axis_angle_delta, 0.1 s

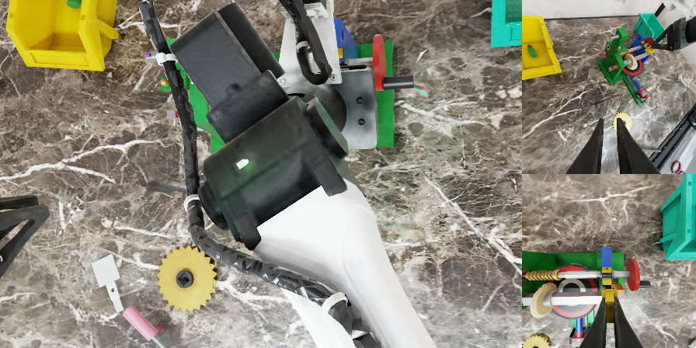R 420 -74 137, 43 0 -90, 2 -100 1, 9. L 295 216 202, 50 -51 -71, -47 -84 27, 18. Camera 299 -189 692, 7 32 -95, 3 -95 -32

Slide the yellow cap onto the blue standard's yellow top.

right position: 0.7 0.5 0.4; rotation: 0.43 -0.90 0.06 1.5; gripper: 0.0
left position: 0.0 0.0 0.0; rotation: 0.76 0.34 0.56 0.1; gripper: 1.8
